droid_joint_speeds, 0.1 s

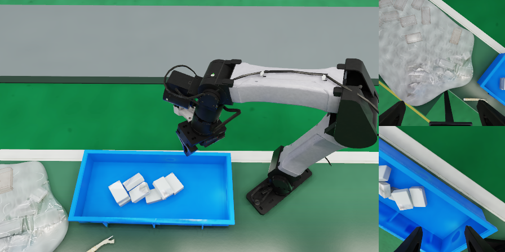R joints 33 77 61 -67 -7 38, 189 -157 119, 3 18 -98, -8 -98 -18, 56. L joints 12 77 98 -85 6 10, 275 354 295, 44 0 -90, 1 -100 0, 92. Camera -88 72 800, 42 -32 -85, -60 -80 0

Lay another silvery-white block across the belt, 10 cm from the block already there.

[0.84, 0.53, 0.40, 0.31, 0.15, 0.39, 0.38, 0.00, 0.00, 0.00, 0.00, 0.00, 0.00, 0.00]
